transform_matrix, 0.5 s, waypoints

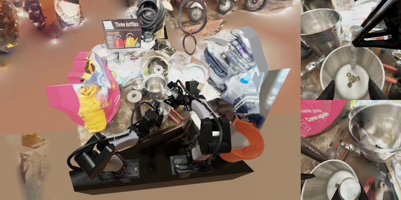R 347 -90 142, 45 68 -58, 74 -65 -19, 20. L 284 -36 123, 78 -45 -43, -51 -86 -1, 47. Camera -184 29 962, 55 -2 -84, -7 -100 -2
right matrix: 0.506 0.736 0.449 0.347 0.342 -0.650 0.679 -0.090 0.792 -0.189 -0.581 0.142; gripper: 0.020
left matrix: 0.367 -0.505 0.781 0.284 -0.229 -0.863 -0.451 -0.036 0.902 -0.014 -0.432 0.123; gripper: 0.047

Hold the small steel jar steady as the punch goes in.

right matrix: 0.525 0.727 0.442 0.343 0.346 -0.657 0.670 -0.094 0.778 -0.199 -0.596 0.124; gripper: 0.000
left matrix: 0.411 -0.506 0.758 0.280 -0.247 -0.863 -0.442 -0.034 0.877 -0.006 -0.480 0.106; gripper: 0.046
